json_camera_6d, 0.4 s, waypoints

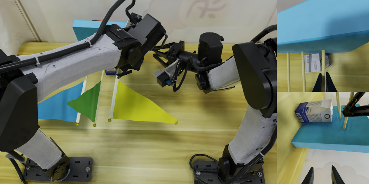R 59 -132 758, -86 -31 41, -17 -58 -80, 27. L -54 -118 707, -20 -20 96, 94 24 25, 5. Camera 720, -2 -44 -90
{"right": {"position": [0.059, -0.132, 0.758], "rotation": [-0.482, 0.753, -0.449, -0.168, -0.582, -0.796], "gripper": 0.027}, "left": {"position": [-0.054, -0.118, 0.707], "rotation": [0.279, -0.950, -0.138, 0.939, 0.240, 0.247], "gripper": 0.005}}

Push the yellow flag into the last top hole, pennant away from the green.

{"right": {"position": [0.059, -0.132, 0.758], "rotation": [-0.482, 0.753, -0.448, -0.168, -0.581, -0.796], "gripper": 0.027}, "left": {"position": [-0.054, -0.119, 0.707], "rotation": [0.283, -0.949, -0.139, 0.937, 0.243, 0.249], "gripper": 0.025}}
